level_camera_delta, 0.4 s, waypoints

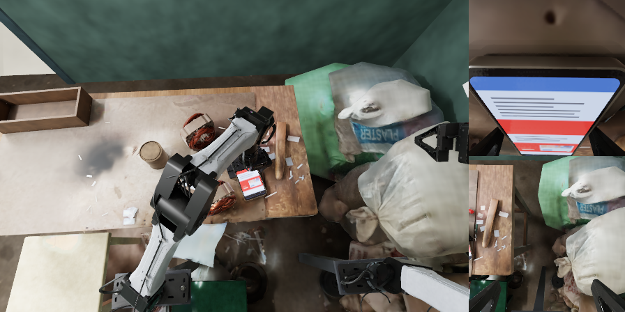R 416 406 189, -5 88 48, 100 2 7, 95. L 45 711 207, 6 97 -25, 95 2 31, 89. Camera 727, 0 94 35, 100 0 0

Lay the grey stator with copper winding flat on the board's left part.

R500500500 L502480504505500501501
